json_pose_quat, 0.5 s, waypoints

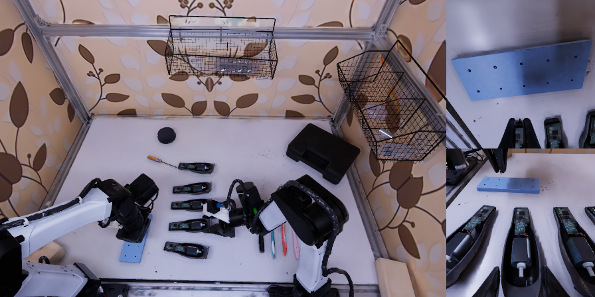R 218 -12 30, -2 91 -41, 100 2 -1, 41. L 168 184 63, 2 -2 -100, 98 -19 2, 5. Camera -146 -72 862, 64 1 -77, 1 -100 0
{"right": {"position": [0.218, -0.012, 0.030], "rotation": [0.389, -0.590, -0.598, -0.377], "gripper": 0.041}, "left": {"position": [0.168, 0.184, 0.063], "rotation": [0.014, 0.770, 0.637, 0.002], "gripper": 0.005}}

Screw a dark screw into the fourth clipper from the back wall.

{"right": {"rotation": [0.389, -0.590, -0.598, -0.378], "gripper": 0.036}, "left": {"position": [0.228, 0.070, 0.062], "rotation": [0.044, 0.818, 0.573, -0.034], "gripper": 0.000}}
